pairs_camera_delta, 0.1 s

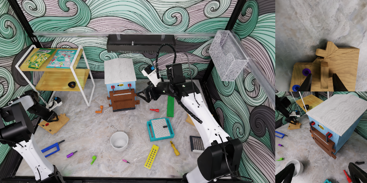R 32 -13 755, -73 1 68, 57 -55 62, 92. L -517 167 978, 20 48 86, 85 35 -39, 36. Camera 885, 0 -65 -76

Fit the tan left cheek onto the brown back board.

L: position x=+4 y=+1 z=+2 rotation rx=-0.2 ry=-0.1 rz=-0.1 grip=-1
